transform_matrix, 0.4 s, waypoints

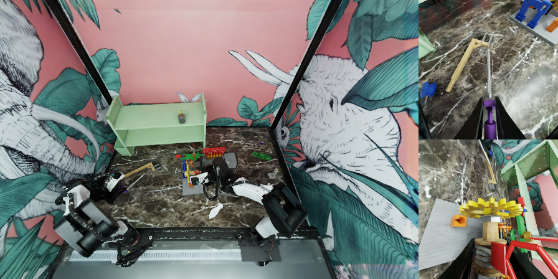R 288 -3 119, 41 76 -50, 71 8 70, 48. L 209 384 96, 54 -40 -74, -60 -80 0, 17. Camera -106 -46 891, 63 -2 -77, -1 -100 2
right matrix: -0.578 0.707 0.407 0.288 0.640 0.085 0.764 -0.003 0.506 0.702 -0.502 0.119; gripper: 0.048
left matrix: 0.593 -0.602 0.536 0.209 -0.449 -0.799 -0.400 0.384 0.669 -0.004 -0.744 0.096; gripper: 0.017

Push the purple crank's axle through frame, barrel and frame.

right matrix: -0.578 0.707 0.406 0.287 0.640 0.085 0.763 -0.003 0.505 0.702 -0.502 0.119; gripper: 0.005
left matrix: 0.422 -0.818 0.390 0.241 -0.591 -0.575 -0.566 0.344 0.688 0.008 -0.726 0.103; gripper: 0.000
